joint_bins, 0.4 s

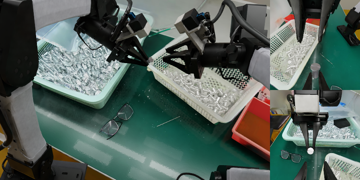R joints 2 74 49 -24 -60 -45, 292 -75 215, 30 88 -36, 95 -32 1, 27. L joints -16 108 85 -66 62 88, 299 -11 179, -24 -85 -47, -97 26 1, 10. Camera -105 -29 611, 57 6 -82, 10 -99 0

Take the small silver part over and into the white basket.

134 132 124 143 129 134 74 127 128 129 128 128 127 14
